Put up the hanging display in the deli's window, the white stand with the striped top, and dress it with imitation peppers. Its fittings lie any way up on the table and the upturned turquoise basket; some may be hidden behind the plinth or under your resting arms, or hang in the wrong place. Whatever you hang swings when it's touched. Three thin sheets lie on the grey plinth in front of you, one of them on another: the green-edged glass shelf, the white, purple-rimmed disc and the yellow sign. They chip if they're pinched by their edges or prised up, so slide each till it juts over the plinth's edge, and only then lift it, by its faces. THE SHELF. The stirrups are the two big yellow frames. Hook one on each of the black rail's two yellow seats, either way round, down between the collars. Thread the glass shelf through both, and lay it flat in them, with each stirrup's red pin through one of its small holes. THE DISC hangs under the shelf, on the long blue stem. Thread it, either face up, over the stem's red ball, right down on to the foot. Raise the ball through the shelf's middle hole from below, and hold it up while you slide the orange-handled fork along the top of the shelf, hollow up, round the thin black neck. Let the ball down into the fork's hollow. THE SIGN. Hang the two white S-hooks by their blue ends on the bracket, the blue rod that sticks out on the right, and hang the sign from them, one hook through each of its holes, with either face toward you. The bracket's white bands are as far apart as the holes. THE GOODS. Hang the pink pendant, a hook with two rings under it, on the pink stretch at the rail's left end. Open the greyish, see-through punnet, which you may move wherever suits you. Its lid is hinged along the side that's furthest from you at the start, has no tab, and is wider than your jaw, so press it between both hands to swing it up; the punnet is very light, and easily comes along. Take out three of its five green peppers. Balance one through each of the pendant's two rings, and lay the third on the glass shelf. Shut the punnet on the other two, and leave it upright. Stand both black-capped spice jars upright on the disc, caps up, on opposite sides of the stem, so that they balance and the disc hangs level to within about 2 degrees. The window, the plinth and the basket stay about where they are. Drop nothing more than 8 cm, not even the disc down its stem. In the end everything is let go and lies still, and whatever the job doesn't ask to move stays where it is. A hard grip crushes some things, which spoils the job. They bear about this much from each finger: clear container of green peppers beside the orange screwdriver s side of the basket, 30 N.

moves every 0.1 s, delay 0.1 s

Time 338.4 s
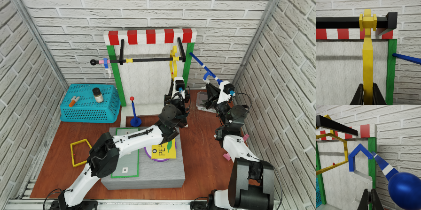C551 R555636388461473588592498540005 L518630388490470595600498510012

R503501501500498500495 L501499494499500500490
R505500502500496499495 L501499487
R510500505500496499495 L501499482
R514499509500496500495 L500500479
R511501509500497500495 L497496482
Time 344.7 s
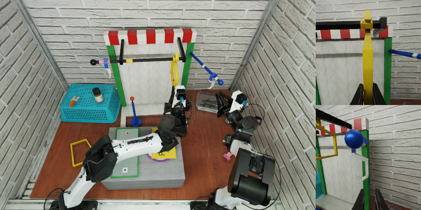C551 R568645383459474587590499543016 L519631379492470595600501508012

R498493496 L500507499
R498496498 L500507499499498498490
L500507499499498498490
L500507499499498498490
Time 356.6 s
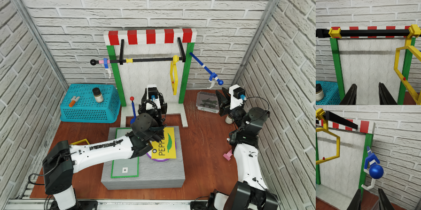C551 R565634377461487591591479536025 L492625370487481597599499513032

R497509498490504491500 L465493507495503500500
R497508497491504492500 L464494507495503500500
R497508496492503492500 L463495507494503501500
R498508497492503493500 L465497506494503501500
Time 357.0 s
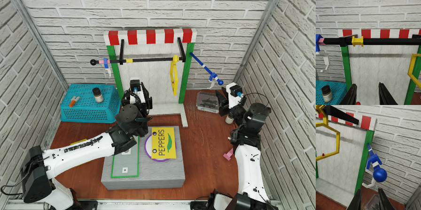C551 R564632376464495593590473534025 L479620372487485598599498513032

R498506497492503493500 L465497506494503501500
R497505497493503493500 L465497506494503501500
R497504496494502493500 L466499507493503501500
R497505496494502493500 L466498509493503501500
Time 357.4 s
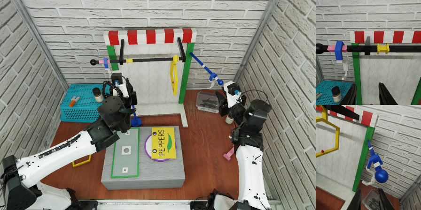C551 R563631374467503594589468532025 L463616373487490599599499513032

R498504497493502493500 L466497511493503500500
R497503497494502493500 L468495512494503500500
R497501496494502492500 L480493508497503498500
R496501496493502492500 L493492503499504498500
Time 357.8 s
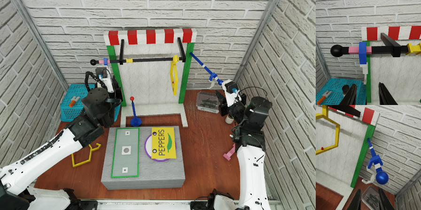C551 R563630374469508595588464531025 L452616376487497599599502513032

R496500497492502491500 L502492501501504497500
R496499497492502490500 L503492501501502497500
R497502499491503490500 L501489501502501497500
R497505502490503490500 L500488501503500496500
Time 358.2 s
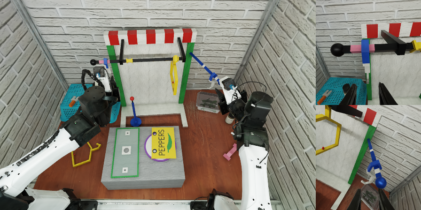C551 R561625372472513595585457530025 L452617377490500599599503510032

R498507506489503489500 L500489501503500497500
R498507508488504489500 L500495501
R499507510488504488500 L500497502
R499507511489504488500 L500497502
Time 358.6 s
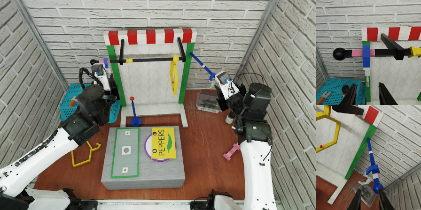C551 R560622373477521595581450530025 L452615377490498599600501510032

R500508514489504488500 L500498502
R500509515489504488500
R500511512490503490500
R501513511491502492500 L500502501
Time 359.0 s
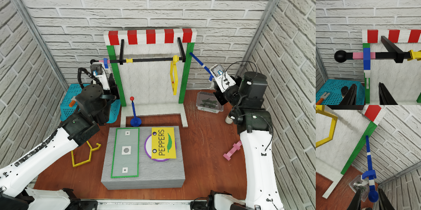C551 R559619377485530594576442531025 L452614377490497599599499510032

R502513511492502493500 L500502501
R501511512493501493500
R499511513494501494500
R499511512494501494500
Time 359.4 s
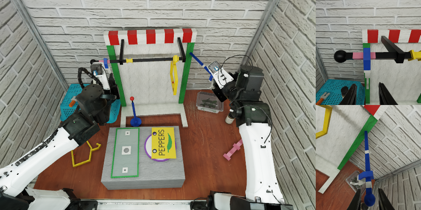C551 R560620380489535593573439532025 L452614377490497599599499510032

R499510512494500494500
R499508511495500495500
R499509508496500496500
R498510505496499498500
